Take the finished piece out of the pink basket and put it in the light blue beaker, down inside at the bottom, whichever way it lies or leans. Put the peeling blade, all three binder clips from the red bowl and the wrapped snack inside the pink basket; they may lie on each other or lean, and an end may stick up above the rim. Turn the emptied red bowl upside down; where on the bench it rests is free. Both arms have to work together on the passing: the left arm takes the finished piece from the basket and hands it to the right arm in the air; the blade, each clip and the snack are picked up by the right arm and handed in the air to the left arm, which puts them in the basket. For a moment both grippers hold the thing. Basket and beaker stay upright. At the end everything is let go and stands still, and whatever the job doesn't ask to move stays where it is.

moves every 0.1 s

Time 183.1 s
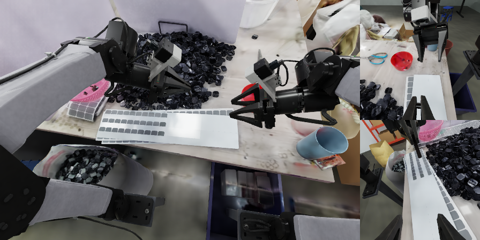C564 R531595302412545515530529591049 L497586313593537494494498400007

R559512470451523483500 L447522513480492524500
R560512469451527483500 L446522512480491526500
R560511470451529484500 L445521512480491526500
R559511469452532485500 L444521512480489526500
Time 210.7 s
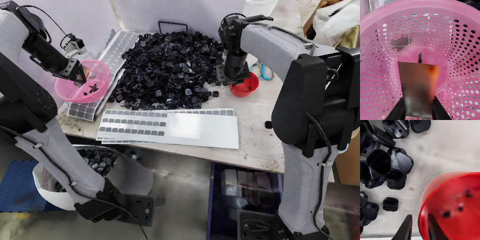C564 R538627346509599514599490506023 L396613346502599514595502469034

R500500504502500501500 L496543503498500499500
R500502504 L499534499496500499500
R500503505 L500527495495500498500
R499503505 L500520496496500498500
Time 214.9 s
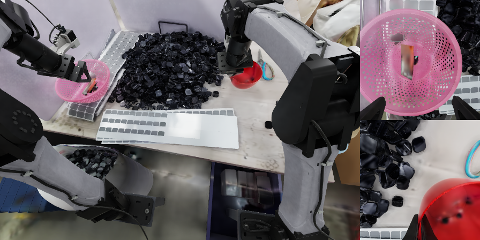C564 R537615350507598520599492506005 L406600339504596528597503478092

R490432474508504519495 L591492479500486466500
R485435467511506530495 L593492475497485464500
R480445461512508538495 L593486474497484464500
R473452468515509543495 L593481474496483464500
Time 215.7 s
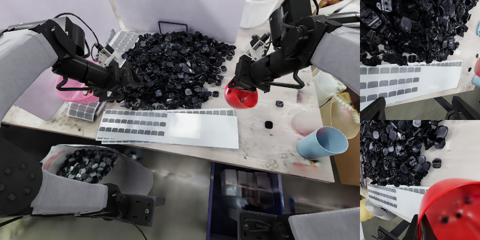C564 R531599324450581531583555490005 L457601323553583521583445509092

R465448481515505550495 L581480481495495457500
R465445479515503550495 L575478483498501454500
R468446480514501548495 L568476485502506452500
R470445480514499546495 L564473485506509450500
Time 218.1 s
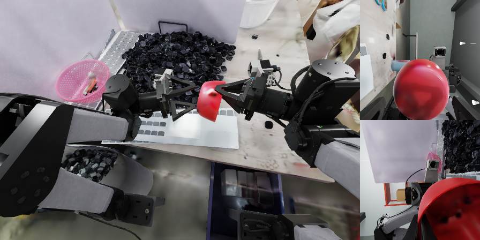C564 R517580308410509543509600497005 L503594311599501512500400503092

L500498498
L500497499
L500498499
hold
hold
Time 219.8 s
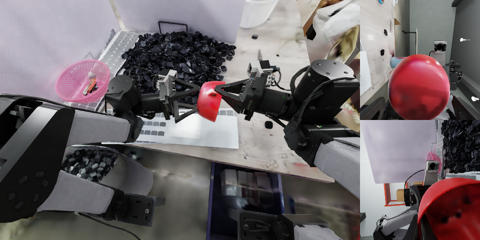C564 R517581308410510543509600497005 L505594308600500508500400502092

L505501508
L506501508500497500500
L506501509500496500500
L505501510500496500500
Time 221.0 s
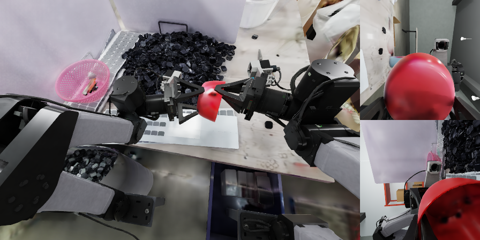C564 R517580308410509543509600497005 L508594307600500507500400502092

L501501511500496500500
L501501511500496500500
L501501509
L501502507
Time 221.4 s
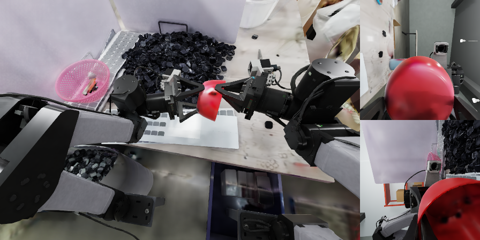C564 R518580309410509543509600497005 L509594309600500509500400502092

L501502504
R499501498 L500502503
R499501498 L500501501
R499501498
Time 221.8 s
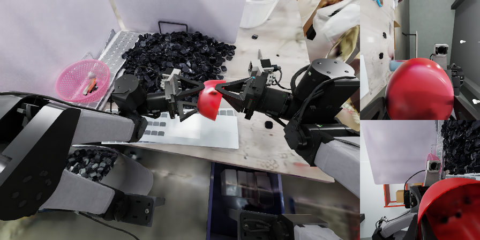C564 R518580309411510544509600497005 L509594310599500510500400502092

R499500498
R499500498
R499501498
R499500498
R499500498
R499500498
R499500498
R499501498
R499500498
R499500498
R499500498
R499500498
R499500498
R499500498
R499501498 L500501500500501501495
R499500498 L500501500500501501495
R499500498 L500501500500500500495
L500500500500500500506
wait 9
R499500499500499500514
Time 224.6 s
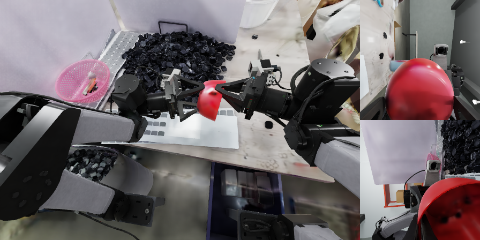C564 R518581309411510544509600497006 L509594310599500511500400502091

R499500498500499500513
R500500499500500500511
R504501505500504499500
R504501505500504499500
R504501505500504499500
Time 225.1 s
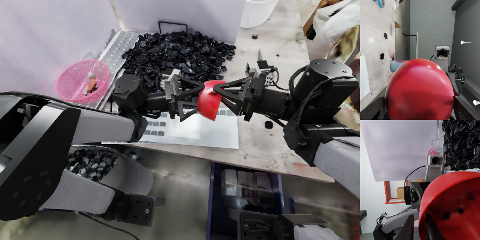C564 R516580307409509540509600496018 L509594310599501511500400502091

R504500505501504499500
R504500505501504499500
R504500505501504499500
R504500505501503499500
R509500502
R514500499
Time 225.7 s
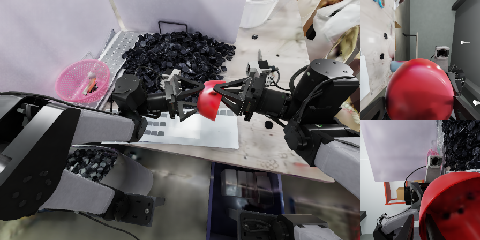C564 R517580307410510542509600496018 L509594310599501511500400502091

R525501495
R532502491
R541503483
R546502477499495500500
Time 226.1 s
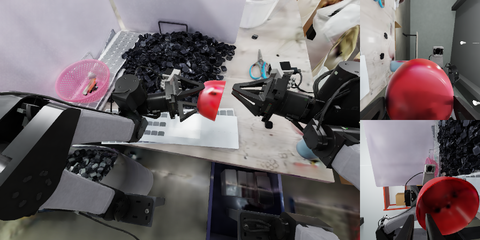C564 R531581307413511548510599495018 L509594310599501511500400503091

R548499473500495495500 L505501501505501505500
R546494470501494490500 L510502503509500510500
R538501466499495484500 L518504506515500519500
R539506462496497479500 L522504507521500525500
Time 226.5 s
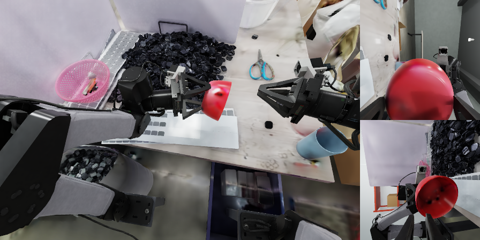C564 R544580305415520549522598498018 L513594312599509510509401494091

R542503459497500473500 L523509509524500531500
R542500458497500468500 L520519508523500535500
R536501458496499467500 L517527507521502538500
R528507461493498470500 L515528505521503539500
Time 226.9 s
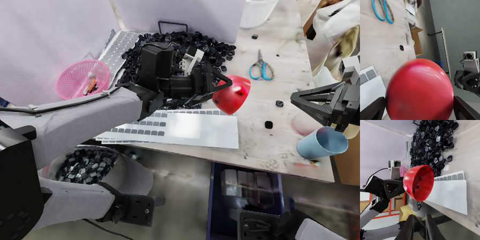C564 R560579297430544555552585498018 L523593316593533514536412470091

R525507465493498472500 L514527505520506539500
R527502470495499472500 L514532506519507540500
R530499474497500471500 L511536506517508541500
R531500476497501472500 L510534505517510542500
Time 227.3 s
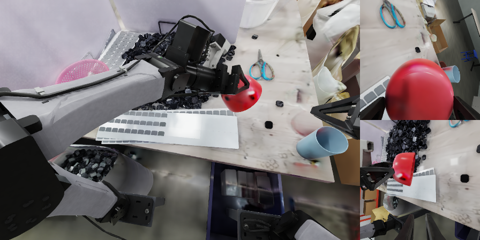C564 R570580290448565556576565495018 L532596319579559517558436450091

R533500476497501472500 L509529505516512541500
R534500477496501471500 L508526505516513541500
R535499478496501471500 L505526505514514541500
R535499479497501471500 L504526504512515543500
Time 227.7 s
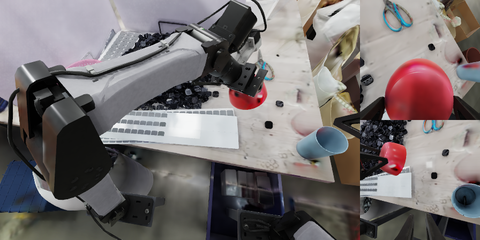C564 R580581283471578555591540491018 L542599323558579521567468433091

R536498482498501471500 L506530504510515540500
R536497485498501472500 L507533504508514537500
R532498489499501476500 L505538503504510530500
R529500491499501479500 L505538503501507523500
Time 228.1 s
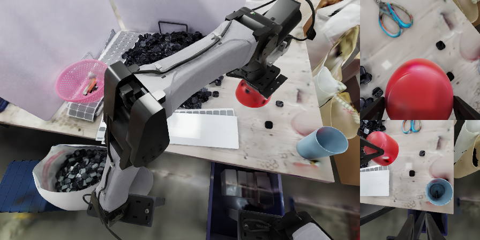C564 R588579278494583555598514488018 L552605327539589523563493422091

R524501493499500484500 L504537503499504516500
R519503495498500488500 L508534504499502511500
R515503498499500492500 L509532503499501508500
R511503499499500494500 L510531502499501507500
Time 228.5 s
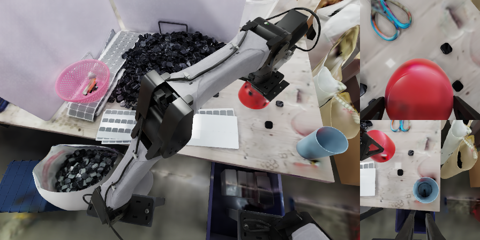C564 R592580276504584554599503488018 L558613331535591524562497421091

R509502500500500496500 L504530499497501508500
R507501501 L498529497497501508500
R506502501 L492526495496500508500
R505502502 L489524494496500508500
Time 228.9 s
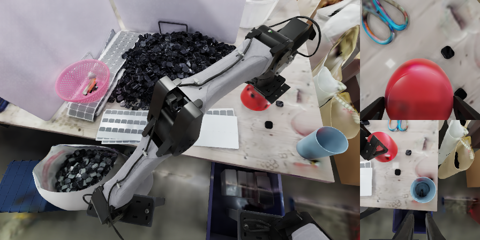C564 R593580276506584554599500488018 L561617332534591523561498421091

R504502502 L489522494496500508500
R503501502 L489522494496500508500
R503501501 L490522494496501508500
R502501501 L490521494497500508500
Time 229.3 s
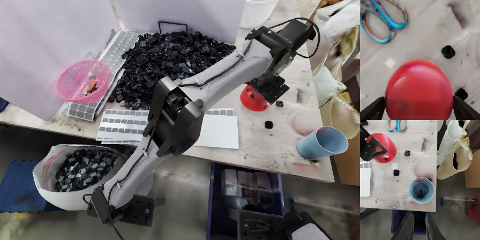C564 R594580276507584554599499488018 L561618332533591523561498421091

L490518494497500508500
R500502501 L491514495497500506500
R500502501 L493508496498501504500
L497502498
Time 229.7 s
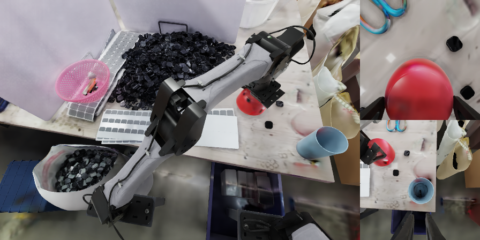C564 R594580276507584554599499488018 L558623330528594520561499421091

hold
hold
hold
hold
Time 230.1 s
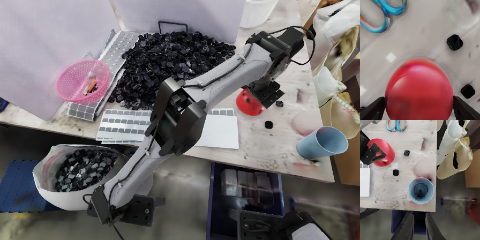C564 R594580276507584554599499488018 L558623330527594520561499421091

hold
L500500500
L500501500
L500504500
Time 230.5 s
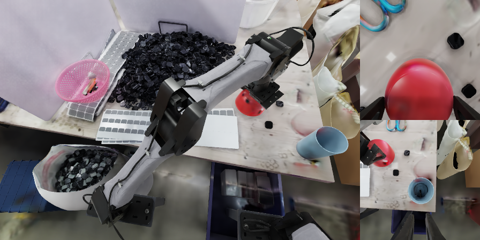C564 R594580276507584554599499488018 L557624330526595519561499421091

L501503501
L503502502
L503501503
L504501503502500498500
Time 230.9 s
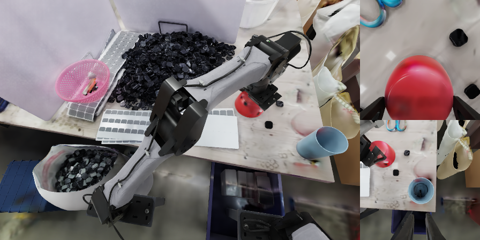C564 R594580276507584554599499488018 L557626329526595519561499421090

L500500500500500500500
hold
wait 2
L500500500500500500514
hold
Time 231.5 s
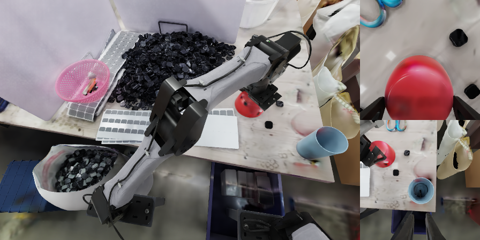C564 R594580276507584554599499488018 L557626329526595519561499421091

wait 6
L499497500
L499495499
L495488496
L492480494
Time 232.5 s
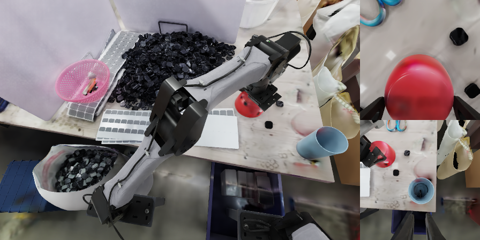C564 R594580276507584554599500488018 L557626329525595518561499421092

L482466486
L472451479
L461435471502500497500
L457424468504500494500
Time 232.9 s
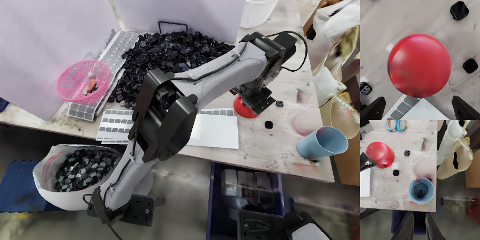C564 R594580276507584554599500488018 L546620321520597514561499421092

L457426467505500493500
L462433470505500493500
L469448475504500494500
L472461477502500496500
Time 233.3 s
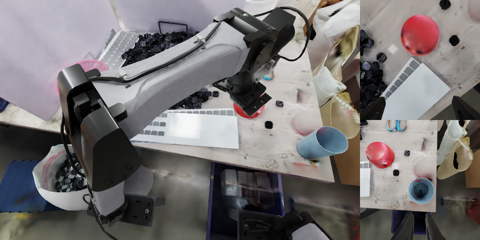C564 R594580276507584554599500488018 L535601312524595518561500421092

L475472480
L478477482
L484480486
L487482489
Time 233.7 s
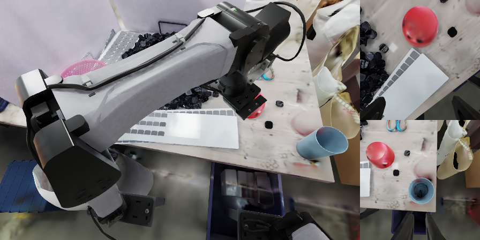C564 R594580276507584554599500488018 L530598309524595518561500421092

L491484491
L493486493
L494486493
L494486494
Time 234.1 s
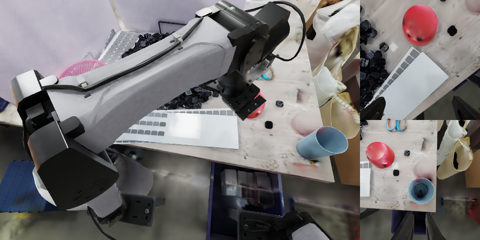C564 R594580276507584554599500488018 L529597308524596518561500421092

L494486494
L496487495
L498491496
L499498498
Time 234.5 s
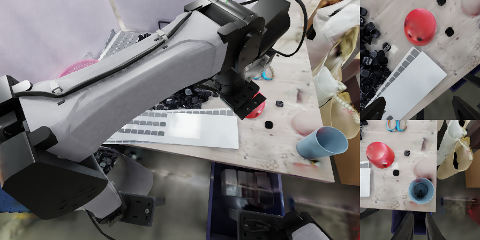C564 R594580276507584554599500488018 L528593307526595520561500421092

L500503498
L501503499
hold
hold
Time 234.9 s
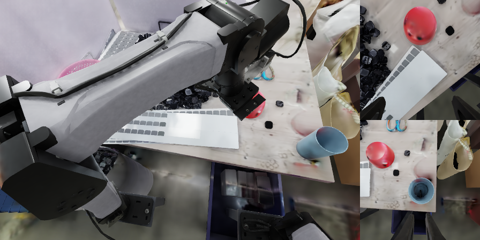C564 R594580276507584554599500488018 L527594307525595519561500421092

hold
hold
hold
hold
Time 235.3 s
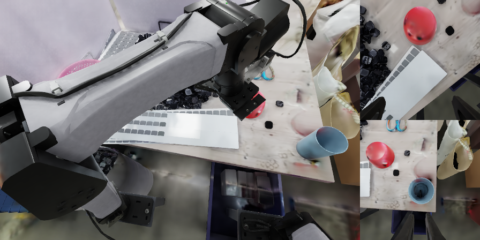C564 R594580276507584554599500488018 L527594307525595519561500421092

hold
hold
hold
hold
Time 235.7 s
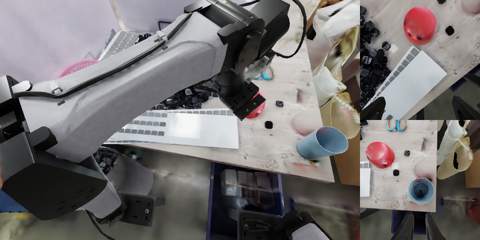C564 R594580276507584554599500488018 L527594307525595519561500421092

hold
hold
hold
hold
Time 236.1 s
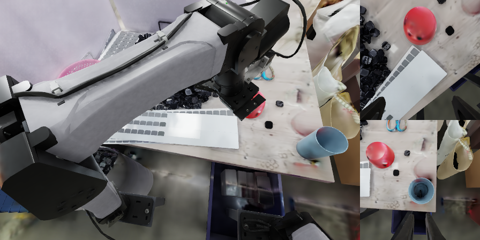C564 R594580276507584554599500488018 L527594307525595519561500421092

done
